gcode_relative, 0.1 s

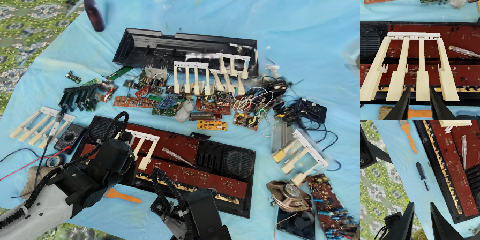R 181 -59 143, 13 34 -93, 93 -36 0, 31. L 306 159 71, 49 2 -87, 4 -100 0, 36. Camera 183 -49 682, 47 13 -87, 26 -97 0

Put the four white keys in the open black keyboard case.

T1 G91 G1 X0.0 Y0.0 Z0.0 A0.0 B0.0 C0.0 S31.8
T2 G91 G1 X-3.5 Y3.9 Z15.6 A0.1 B0.1 C-0.1 S36.1
